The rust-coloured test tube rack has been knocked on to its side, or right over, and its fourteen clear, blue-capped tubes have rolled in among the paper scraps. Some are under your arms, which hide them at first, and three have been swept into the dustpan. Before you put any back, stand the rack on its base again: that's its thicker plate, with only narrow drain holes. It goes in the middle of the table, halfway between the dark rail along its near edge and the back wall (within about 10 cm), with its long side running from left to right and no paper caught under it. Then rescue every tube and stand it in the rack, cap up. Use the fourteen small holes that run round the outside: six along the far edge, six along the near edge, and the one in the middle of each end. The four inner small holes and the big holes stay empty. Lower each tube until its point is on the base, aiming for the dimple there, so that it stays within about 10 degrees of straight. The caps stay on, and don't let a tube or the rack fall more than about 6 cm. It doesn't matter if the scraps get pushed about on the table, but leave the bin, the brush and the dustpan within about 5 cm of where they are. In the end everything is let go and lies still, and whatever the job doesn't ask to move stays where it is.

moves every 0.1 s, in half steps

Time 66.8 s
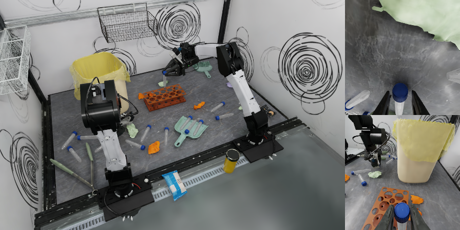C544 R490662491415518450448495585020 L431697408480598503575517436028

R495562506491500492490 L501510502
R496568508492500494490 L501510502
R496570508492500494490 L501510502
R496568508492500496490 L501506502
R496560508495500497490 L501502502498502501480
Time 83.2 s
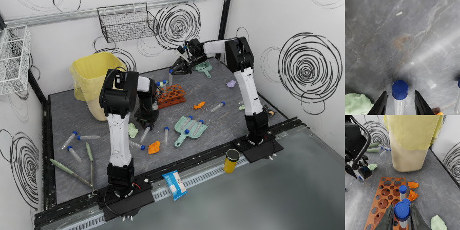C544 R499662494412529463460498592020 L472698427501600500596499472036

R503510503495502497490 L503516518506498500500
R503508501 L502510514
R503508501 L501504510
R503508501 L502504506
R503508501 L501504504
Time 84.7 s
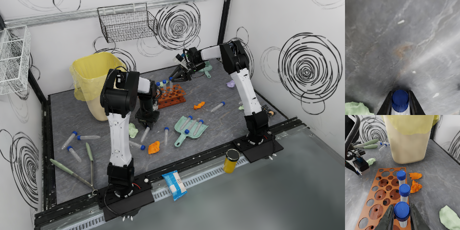C544 R498675495413530461461507592020 L472699428501600501596499472020

R498524501 L501420504508500498490
R499518498 L501396510519500494490
R499512498499500498514 L502396520533500492490
R499510496499500498511 L503406530541500489490
R501510497499500498508 L507430542545500488490
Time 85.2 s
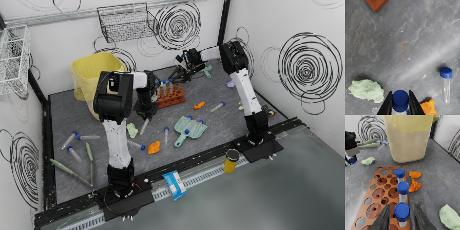C544 R498676496413530461461507592031 L473685430503599514596501472020

R501510496 L509450548545500488490
R506488498 L508456558546500488490
R511462501 L509452570552500486490
R520434504503500497500 L509444577554500485490
R526406509509500495500 L510440579556498485490
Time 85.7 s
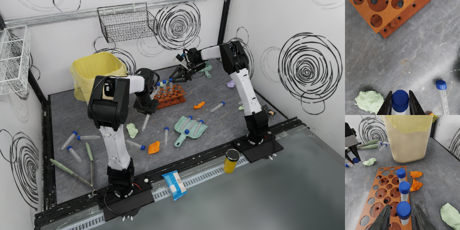C544 R500674496413530461462510592031 L474682437508593535596502473020

R525410507511500496500 L507442571548500487490
R529422478521496485500 L508434573550500486490
R531436453530492474500 L508426579555500487490
R526444429539486465500 L509416583558498486490
R518452411545482463500 L509408589562500485490
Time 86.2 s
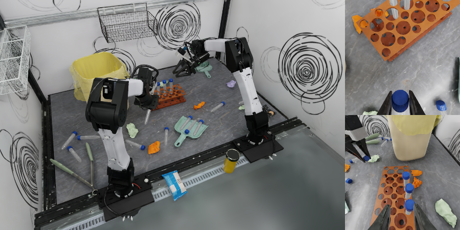C544 R504664493418543462461505592031 L475678446512583555597503474020

R511474394542478460500 L509402589564500484490
R511494394539480458500 L508398587564500484490
R513500427532486467500 L506406572555500487490
R515504435532488469500 L506400572555500487490
R515502433535486470500 L506398572555500487490
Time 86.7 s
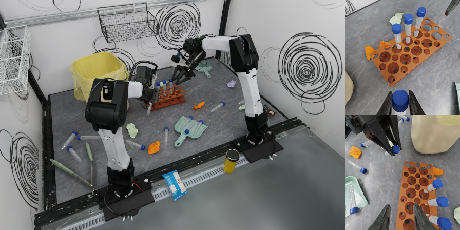C544 R504665474434564461450500586031 L477670457516567572597504476020

R514498439532488473500 L503406564550500486490
R510490432534484475500 L503408564550500486490
R515492433536486474500 L501410565553500488490
R518496438532488475500 L502418560549500489490
R522496435534488475500 L502418560549502489490
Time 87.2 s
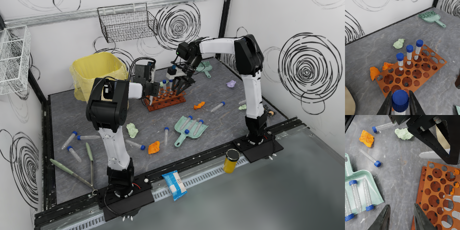C544 R505667458450579464439498579031 L477662465518551584597504477020

R527496437536488474500 L500414561551502488490
R528498443533490477500 L499414557549502489490
R532496442535490477500 L498412555551502488490
R538500440535490477500 L498410555553502490490
R538500446533490477500 L497412551553502490490
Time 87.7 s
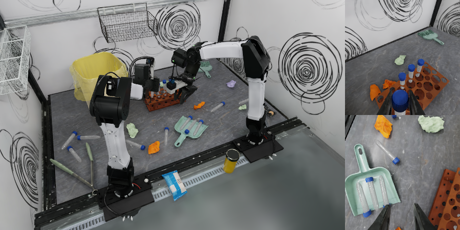C544 R509669443467590472430497572031 L478658474520534592598503478020

R540500446535488477500 L492414549555502489490
R542502447537488476500 L490412547557504488490
R543504451533490479500 L488414542553504490490
R547508450535488477500 L486422536555506489490
R548510452536488474500 L485426532558506490490
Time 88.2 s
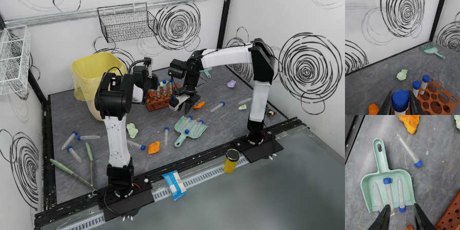C544 R514673429482597483422497562031 L476656482521516596598502478020

R541508464533490477500 L487430525552506492490
R535518472532490475500 L486446515546506492490
R530524482534490475500 L490452507542508493490
R525520492529492478500 L493452504538506494490
R521532500523494480500 L495464504529506497490
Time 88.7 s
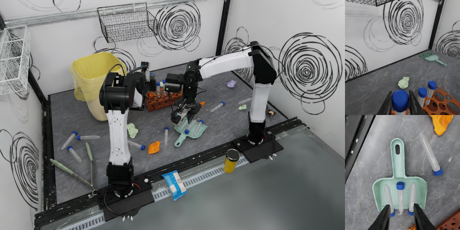C544 R517677420495600495416499554031 L474660485523504597597500477020

R519536513518498484500 L497468503523504499490
R514536517517498486500 L497470503519504500490
R507524515514498491500 L495470504516502499490
R502520512511498496500 L494462502519502500490
R503516510510498497500 L494456502519502500490
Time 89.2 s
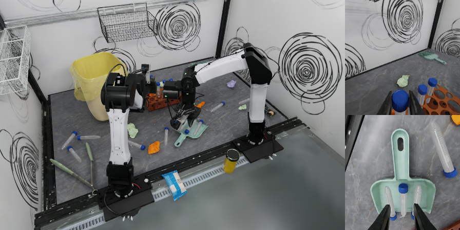C544 R518683421501600499416502554031 L474662485524504597597500476020

R505518509510498497500 L494454502521502500490
R503518510510498497500 L494454502519502500490
R505520511510496497500 L494454502519502500490
R503518510510496497500 L494456502519502500490
R503514510510496499500 L498462501515502500490
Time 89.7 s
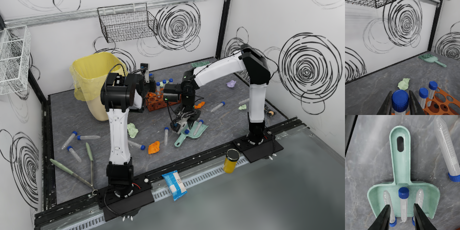C544 R519687421502600499416502555031 L473660485524500597597501476020

R503508510510496499500 L501470502511500501490
R505502509510496499500 L503482501506500500490
R505500509510496497500 L501486502
R505498509510496497500 L501490502
R504498507508498498500 L501492502
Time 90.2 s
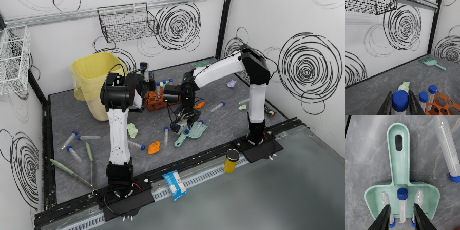C544 R518688421502600501416501554031 L473658485525497597597501475020

R506498506 L501492502
R506498505 L501492502
R504498501 L501494502
R504498499 L501494502
R504498499
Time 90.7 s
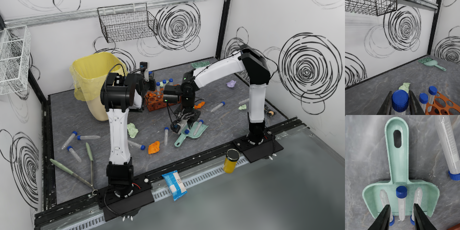C544 R519688422502600504416500554031 L473657485525496597597502475020

R504498499
hold
hold
hold
hold
hold
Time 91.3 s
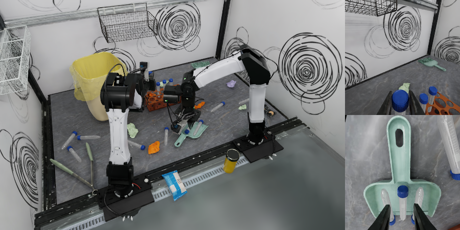C544 R519688422503600503416501554031 L473657486525496597597502475020

R500518500500498500500 L500516500496500499490
R501536504500496500500 L499530503494498500490
R499550503 L499538503493498498490
R491556505 L499548504491498499490
R483548505499496504500 L497558505489498499490
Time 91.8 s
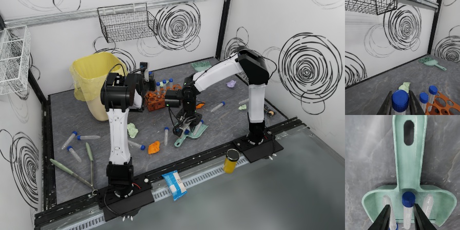C544 R521693422505600503415502553031 L473658486525497597597501475020

R483540505500498506500 L497566505489498499490
R487532504 L497572505493500498490
R494526502 L499574504
R499522503 L499574503
R494514502 L501566502
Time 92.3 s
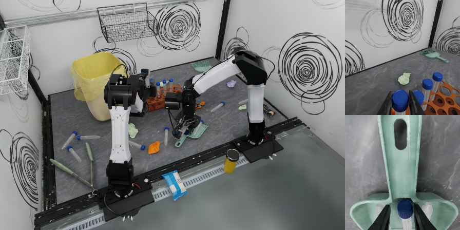C544 R520696422503600504415500553031 L473670486525502597597500475020

R492512502 L500550500
R494512502 L499542498
R494510502498498501477 L499528498
R496506501498498501477 L499520498
R497498499498498501487 L499518498499498498514
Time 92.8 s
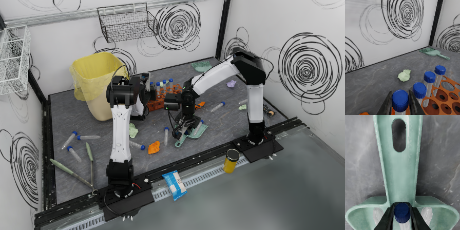C544 R520698422503600504414501552021 L473674486525501597597501475021

R497492499498500501488 L499520498499498498511
R497482499498500501488 L499520498497500499508
R497470499 L499518498
R497456499 L498486492
R496442499 L498456486
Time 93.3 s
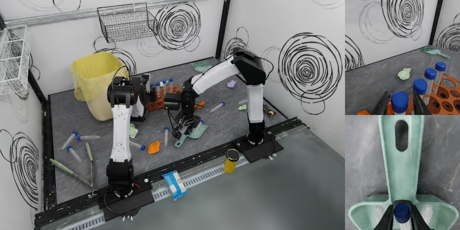C544 R520696422504600503414502551021 L473676486524501597597501476031

R496434499 L499432471494498500500
R499432498500502506490 L501412458487498500500
R502440499500502506490 L501428464487498500500
R509434503496506514490 L506466458471496503500
R514428506492508521490 L515514447451494505500
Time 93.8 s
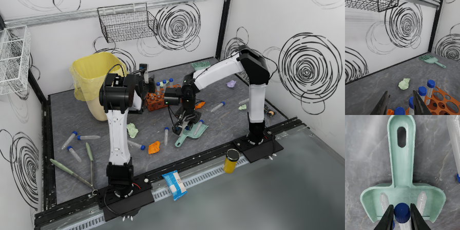C544 R520689422501600502415500552021 L473659481523502597597500477031

R524416522485514534490 L520544435435494506500
R537414532481516539490 L519544433431494507500
R529420545480518542490 L511554436431492507500
R514424550480516542490 L508564439431492507500
R501440535482508535490 L505554448443494505500
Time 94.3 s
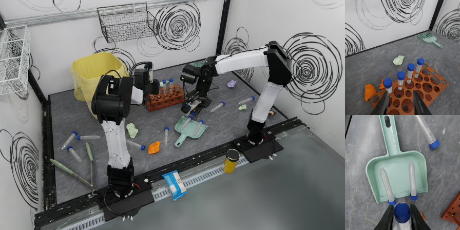C544 R527676433479598494425488565021 L478663472520535592598496480031

R492444536481506533490 L505544448449494505500
R486438542482506535490 L504534446451494505500
R481432541484506534490 L505522450456494505500
R474420552485508540490 L507516448456496505500
R470416553484508543490 L505518442454496506500
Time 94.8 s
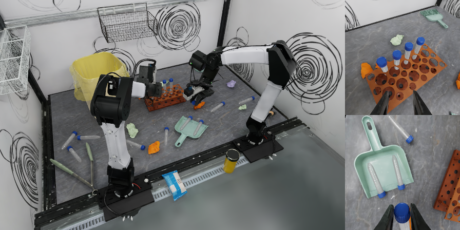C544 R527669444462592487434484574021 L480668467517557580598494483031

R473424546483506539490 L505520442456496505500
R469428549482508537490 L505522436453496504504
R465432551481508539490 L506524431449496505500
R467438542482506535490 L503522436454496506500
R462434547481508539490 L504530432452496507500
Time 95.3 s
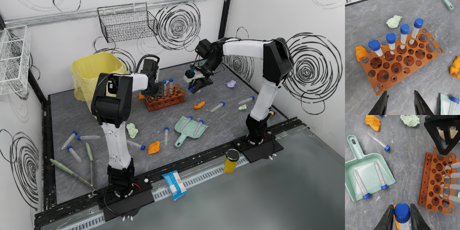C544 R524661456445581482445481581021 L483669461516573567599492486034

R457430555482510543490 L504542425444494509500
R460436546485508540490 L501546430448494508500
R456434554485510545490 L502546426444496509500
R449430560483512547490 L501544416440496510500
R455434552486510542490 L500536425449496510500
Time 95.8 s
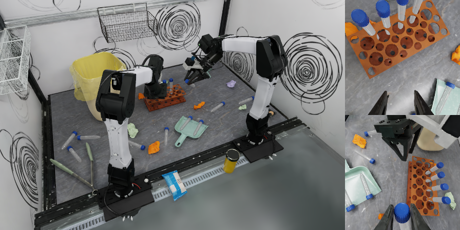C544 R518656466429567479456480587021 L486673455513587548599491489034

R455432558485512545490 L504536417444496509500
R453430565484512549490 L502538407438496509500
R460434552488510542490 L500530420448496508500
R460434561487510546490 L503530409444496509500
R462430566484510551490 L504528400438496509500
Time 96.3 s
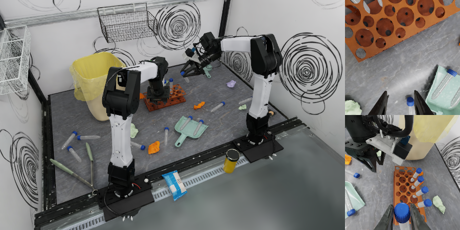C544 R513652477415549481468481593021 L488677448509596527599492493034

R462432581482510558490 L513526393430496511500
R469440587479510559490 L514526383426496511500
R474458584479506559490 L514520370423494514500
R478464576481502558490 L514512364425494515500
R485458553490498547490 L504504384440494515500
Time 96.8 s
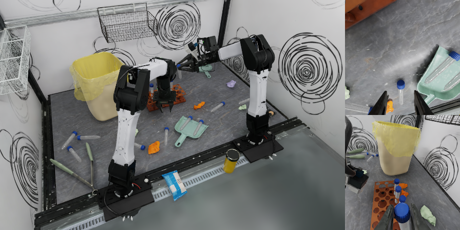C544 R508653494403520486484490598021 L495681438506600498600494496034

R491466532497496539490 L496506399450496514500
R495470516502494533490 L488508414458496513500
R497482509502496527490 L489512426464496511500
R500488506502496520490 L487510433466496511500
R502486506502498514490 L486512435469498510500
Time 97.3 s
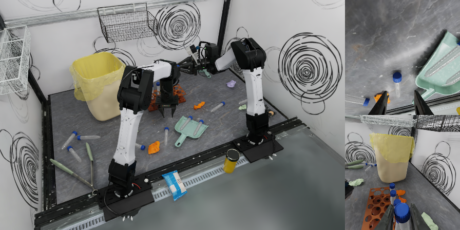C544 R506657497401505484484494599021 L496684433504599488600496498034

R501482504505498511490 L485514438471498509500
R501486504504500507490 L483516440473498508500
R501494504 L483522440473498508500
R499502504499500503490 L484524442473498508500
R499504504 L482524443476498510500
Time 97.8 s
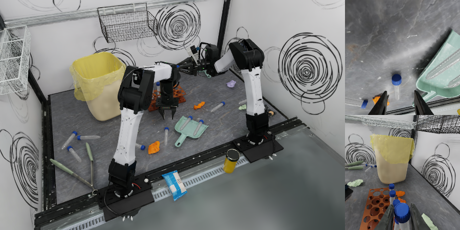C544 R506658498401503484484494598021 L496686432504599487600496498034

R499502504 L483520445476500510500
R501494504 L483514445476500510500
R501488502 L483508447476500510500
R501486502 L483506445476500510500
R501486502 L482506443474500510500
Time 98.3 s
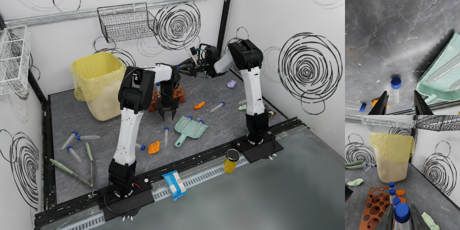C544 R506659498401503484484494599021 L497688432504599488600496498034

R501486502 L482506443474500510500
R501488502 L482506443474500510500
R501490502 L480504443476498510500
R501492502 L483500451479498507500
R501494502 L486496462483498505500
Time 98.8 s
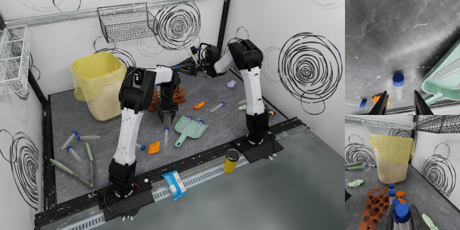C544 R506658498401502484484494598021 L495690428501598481600498498034

R501496502 L490492476489500504500
L493492485492500502500
L496494493
L500496500
L501496504
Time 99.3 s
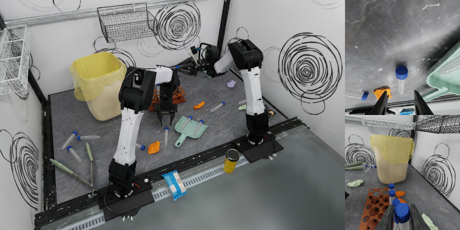C544 R506658498401502484484494598021 L494689424500597475600500499034

L502498506
L502498508
L502498508
L502498506
hold
hold
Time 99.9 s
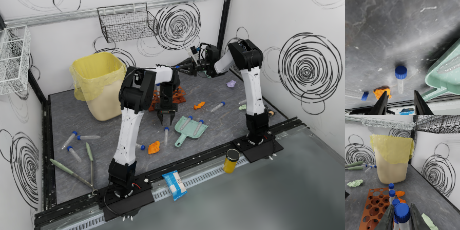C544 R506658498401502484484494599021 L495688425500597476600500499034

hold
R501502502495500497490 L500520500
R501506502491500497490 L501538497
R501510504486500496490 L499552498
R501512504482502495490 L499560498
R501516504480502496490 L501552502
R499520504477502494490 L501540504
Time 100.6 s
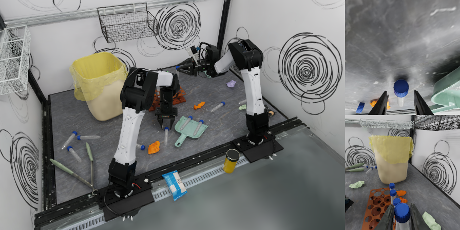C544 R507658499401502484484500599021 L494696425500597475600500499034

R499524504477502494490 L501526502
R499528504477502494490 L500518500
R499526504482502495490 L499512498502500499496
R501520502488502495490 L499512496
R501516502492502496490 L498512494
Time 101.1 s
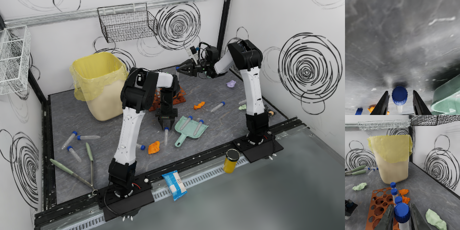C544 R507660499401503484485508599021 L495698426500597477600499499031

R501514502493502498490 L498510494
R501514502493502498490 L498506494
R501514502495502497490
R501514502 L500500500
R501512502
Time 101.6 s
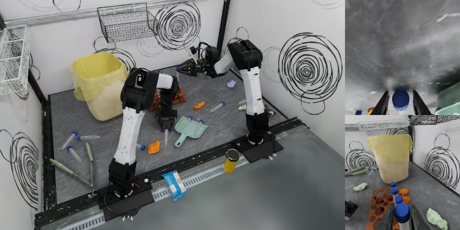C544 R507660499401503484485509598021 L494699425500597477600500499031

R501512502
R500510500
R500506500
R500504500 L500498500500500500477
L500498500500500500477
